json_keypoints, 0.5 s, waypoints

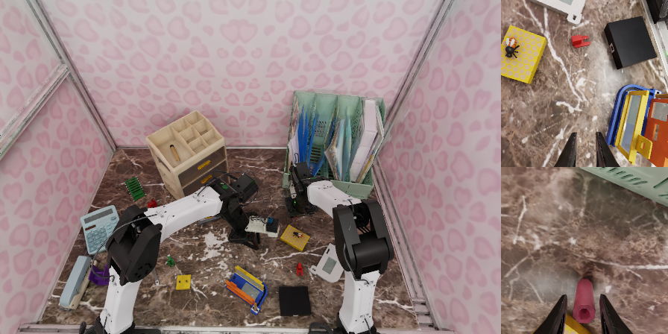R 403 -205 39, 24 6 -97, 18 -98 -1, 37. L 255 -59 100, -28 -47 -84, -95 28 16, 20. Camera -103 -57 912, 63 2 -77, 1 -100 -1
{"right": {"points": [374.6, -211.6, 155.7, 397.8, -177.0, 39.7, 408.3, -232.7, 39.0]}, "left": {"points": [289.0, -2.9, 200.6, 235.9, -53.3, 103.4, 274.1, -64.8, 96.9]}}

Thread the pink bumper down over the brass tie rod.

{"right": {"points": [374.8, -209.7, 155.4, 402.8, -192.1, 39.3, 407.2, -217.6, 39.4]}, "left": {"points": [289.1, -2.8, 200.1, 236.1, -53.2, 102.8, 274.7, -64.9, 96.4]}}
